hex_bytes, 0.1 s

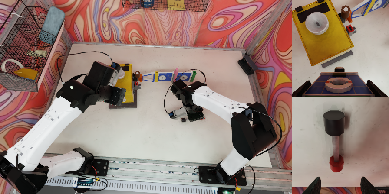R 242 792 341, 38 92 10, -17 -4 98, 54. L -129 622 366, 22 82 52, 92 0 -39, 78. Camera 853, 0 88 48, 100 0 0

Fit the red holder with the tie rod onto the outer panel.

8008008008008008006798008008008008008009AB
